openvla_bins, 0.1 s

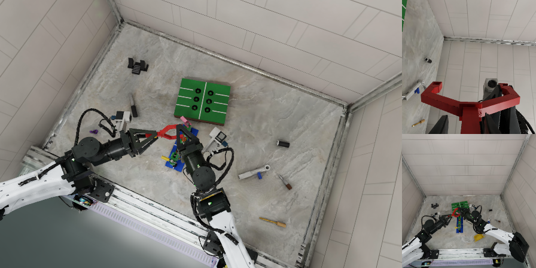R -63 -14 722, -42 -87 25, 8 -31 -95, 15. L -151 6 768, 92 -35 20, 9 -32 -94, 33. Camera 1012, 0 -26 -97

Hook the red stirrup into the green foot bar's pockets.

128 128 128 128 128 128 0 128 128 128 128 128 128 86
